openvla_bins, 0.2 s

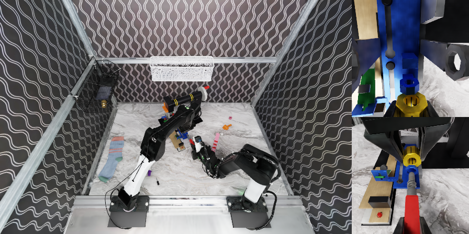R 109 174 924, -40 -43 81, 91 -32 27, 16. L 64 86 966, 1 44 90, 89 -41 19, 30. Camera 900, 0 -63 -78

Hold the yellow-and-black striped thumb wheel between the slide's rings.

127 127 129 128 128 129 0 128 130 131 128 127 129 0
